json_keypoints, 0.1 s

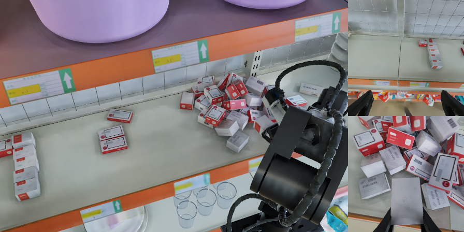R 210 -417 66, 71 6 -70, 16 -98 8, 35. L 109 354 239, 85 0 -53, 2 -100 4, 93. Camera -244 3 737, 64 -22 -73, -33 -94 0
{"right": {"points": [124.4, -424.2, 150.7, 205.1, -389.9, 64.3, 213.9, -443.9, 68.6]}, "left": {"points": [7.3, 354.1, 301.9, 110.6, 297.5, 240.9, 107.9, 410.6, 236.4]}}

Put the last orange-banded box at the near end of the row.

{"right": {"points": [114.4, -387.7, 181.5, 190.6, -357.3, 91.2, 196.3, -400.5, 92.0]}, "left": {"points": [7.3, 354.2, 301.9, 110.6, 297.6, 240.9, 107.9, 410.7, 236.4]}}
